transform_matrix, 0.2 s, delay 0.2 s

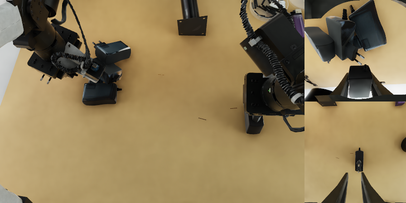R 242 -135 121, 31 12 -94, 1 -99 -12, 28. L 351 267 68, 13 1 -99, -89 43 -12, 43. Camera -4 0 701, 38 10 -92, 3 -99 -10
right matrix: 0.951 0.006 0.308 0.242 -0.032 -0.993 0.118 -0.135 0.306 -0.122 -0.944 0.121; gripper: 0.028
left matrix: -0.429 -0.894 0.131 0.351 -0.901 0.433 0.006 0.267 -0.062 -0.116 -0.991 0.068; gripper: 0.043

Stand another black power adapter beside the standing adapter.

right matrix: 0.870 -0.135 0.475 0.227 -0.241 -0.956 0.169 -0.102 0.431 -0.261 -0.864 0.138; gripper: 0.048
left matrix: -0.259 -0.929 0.263 0.341 -0.965 0.236 -0.118 0.249 0.047 -0.284 -0.958 0.118; gripper: 0.039
